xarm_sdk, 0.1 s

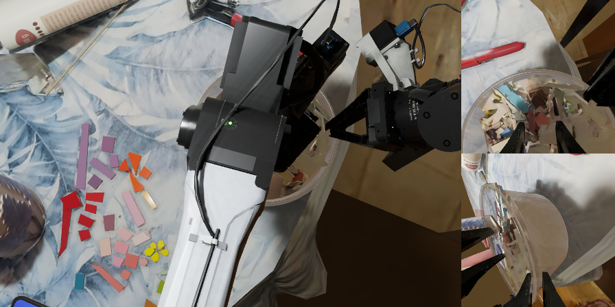R 147 -137 75, 56 52 -65, -47 -45 -76, 13. L 208 -102 95, -1 -41 -91, -100 3 0, 33. Camera 136 70 807, 12 -13 -98, -76 -66 0
right.set_servo_cartesian([146.5, -136.7, 75.2, -130.5, -0.4, -47.0])
right.set_gripper_position(115)
left.set_servo_cartesian([208.3, -102.1, 95.0, -179.8, -24.2, -91.7])
left.set_gripper_position(304)

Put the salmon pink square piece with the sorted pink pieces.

right.set_servo_cartesian([146.2, -136.7, 75.2, -130.5, -0.4, -46.9])
right.set_gripper_position(82)
left.set_servo_cartesian([206.3, -98.8, 71.5, -181.1, -21.9, -91.1])
left.set_gripper_position(242)
